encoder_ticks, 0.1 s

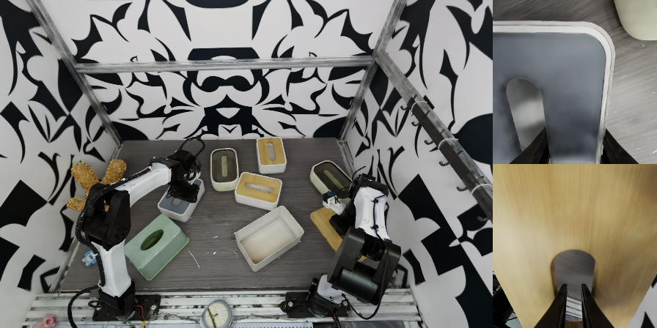R joints -28 83 62 -73 0 -53, 201 -407 102, -4 2 -100, 43 -90 -4, 19. L joints -23 114 86 -53 1 -1, 377 150 48, 12 -6 -99, -36 -93 1, 50. Camera -133 -87 888, 63 0 -77, -1 -100 -1
1735,2991,2755,1212,2046,1446,19,1790,3342,3025,1442,2059,2041,50

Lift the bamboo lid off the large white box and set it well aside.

1695,2999,2685,1316,2047,1472,30,1790,3345,3022,1453,2053,2034,38
